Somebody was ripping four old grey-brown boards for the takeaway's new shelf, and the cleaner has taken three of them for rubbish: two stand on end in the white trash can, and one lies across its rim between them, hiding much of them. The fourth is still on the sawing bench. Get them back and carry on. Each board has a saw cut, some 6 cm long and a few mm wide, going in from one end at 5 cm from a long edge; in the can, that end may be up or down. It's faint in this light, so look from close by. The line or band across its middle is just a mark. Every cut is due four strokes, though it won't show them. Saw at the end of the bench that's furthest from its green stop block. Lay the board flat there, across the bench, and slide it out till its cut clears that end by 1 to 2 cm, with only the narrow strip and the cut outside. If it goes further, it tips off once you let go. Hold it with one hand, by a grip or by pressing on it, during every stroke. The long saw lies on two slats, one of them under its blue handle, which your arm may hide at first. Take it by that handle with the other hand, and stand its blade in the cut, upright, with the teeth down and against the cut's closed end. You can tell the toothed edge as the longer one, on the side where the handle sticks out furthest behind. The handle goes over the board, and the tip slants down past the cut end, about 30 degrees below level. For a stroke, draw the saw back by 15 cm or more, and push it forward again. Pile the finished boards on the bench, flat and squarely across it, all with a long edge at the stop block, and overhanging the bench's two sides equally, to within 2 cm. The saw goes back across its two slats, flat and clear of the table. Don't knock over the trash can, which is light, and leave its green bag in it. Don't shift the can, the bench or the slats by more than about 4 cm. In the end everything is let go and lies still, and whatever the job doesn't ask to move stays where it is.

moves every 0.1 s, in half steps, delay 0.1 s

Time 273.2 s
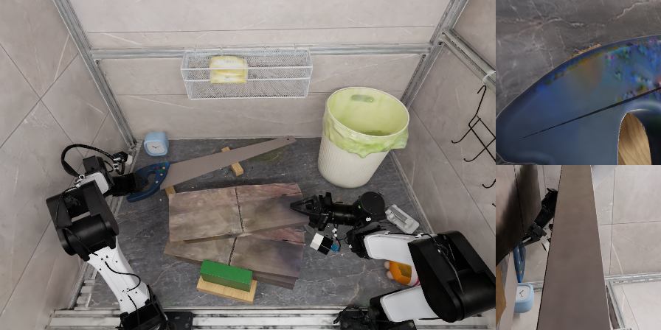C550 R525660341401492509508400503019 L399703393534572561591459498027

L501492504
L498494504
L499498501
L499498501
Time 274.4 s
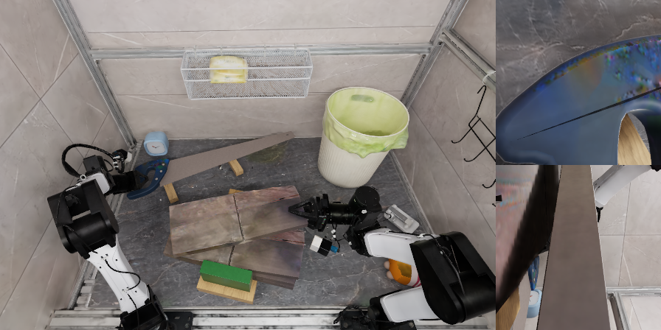C550 R524665341400498505502400498019 L398704397533568565591460495027

R501530504496496498490 L500558494493492501490
R503520500496496498490 L496550496494492503490
R503512497 L497548494494492503490
R504512496 L499550490491492502490
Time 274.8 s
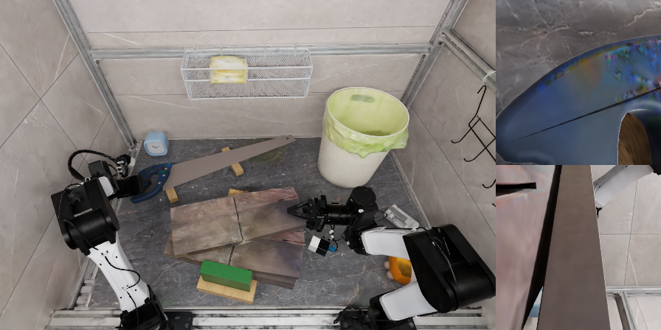C550 R524668342400499504501400499019 L399709397534568565591459496027

R504512496 L499544490490492501490
R504512496 L499538490490494501490
R504512496 L498530491491494502490
R503510497 L498526491491494502490
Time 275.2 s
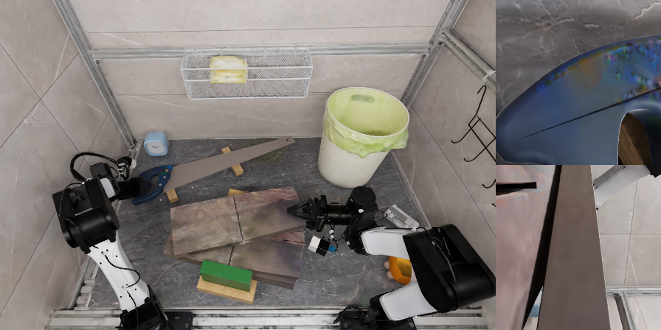C550 R524668342400499504501400499019 L399712396534569564591458496027

R503508497 L498526491493494504490
R502506496 L498526491493494504490
R500504497 L498524491493494504490
R500504497 L498520491494494503490
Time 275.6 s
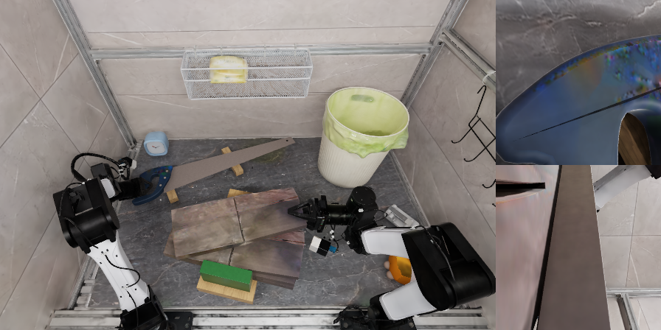C550 R524669342400499503501400500019 L399713396534569564591458497027

L496512496496496501490
L497504500
hold
hold
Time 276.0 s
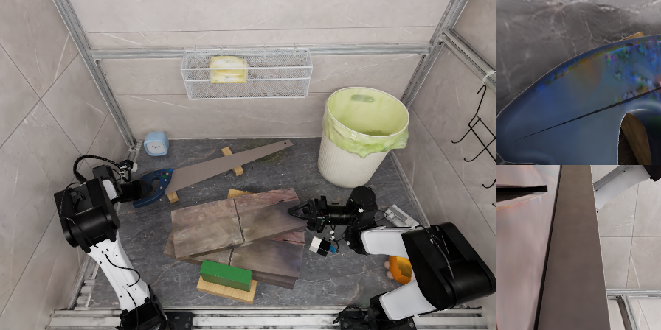C550 R524669342400499503501400500019 L399715395532571563591459500027

hold
hold
hold
R500504500499500499537 L499498501500500500519
R500504500500500500537 L499498501500500500519
